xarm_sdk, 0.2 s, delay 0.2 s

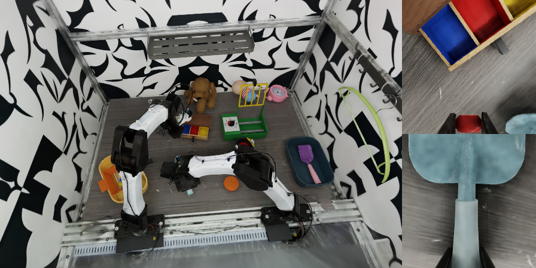R 162 103 16, 14 4 -99, 28 -96 0, 23. L 393 143 91, 12 -12 -99, -75 -66 -1, 23. Camera -181 50 940, 56 -3 -83, -8 -100 -2
right.set_servo_cartesian([161.6, 103.4, 16.1, 179.7, -8.2, 16.4])
right.set_gripper_position(231)
left.set_servo_cartesian([392.7, 142.6, 91.2, -179.2, -9.6, -49.2])
left.set_gripper_position(230)

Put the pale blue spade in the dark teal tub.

right.set_gripper_position(0)
left.set_servo_cartesian([424.5, 95.8, 101.4, -180.0, -11.9, -44.6])
left.set_gripper_position(188)
